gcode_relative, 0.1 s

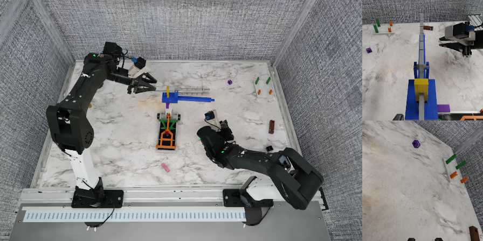R 295 -218 108, 87 -36 -32, -9 -78 62, 17. L 380 76 263, -5 -93 -36, -100 6 -1, 32. Camera -144 -15 923, 48 -2 -87, -1 -100 2

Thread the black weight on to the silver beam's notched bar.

T1 G91 G1 X-11.5 Y-18.9 Z-8.6 A4.0 B0.0 C-6.0 S16.5
T2 G91 G1 X-0.2 Y0.4 Z0.1 A0.0 B0.0 C0.0 S32.4
